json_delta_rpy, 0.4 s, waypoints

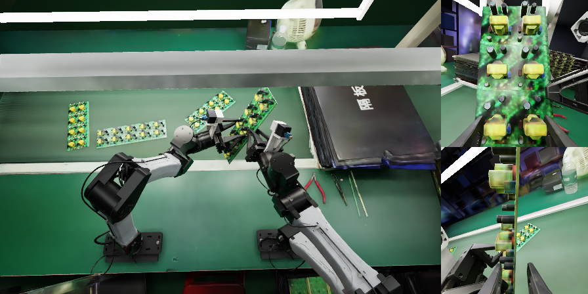R 311 -151 246, 95 26 -19, 15 -87 -46, 29. L 342 -106 215, 28 -96 10, -95 -26 19, 66. Camera 0 -38 859, 40 -1 -92, -2 -100 0

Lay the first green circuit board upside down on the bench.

{"right": {"position": {"x": 0.0, "y": 0.2, "z": 0.9}, "rotation": {"roll": 0.0, "pitch": -0.3, "yaw": 0.3}, "grip": 0.00}, "left": {"position": {"x": -0.7, "y": -0.1, "z": -0.4}, "rotation": {"roll": 0.0, "pitch": 0.0, "yaw": 0.1}, "grip": 0.26}}
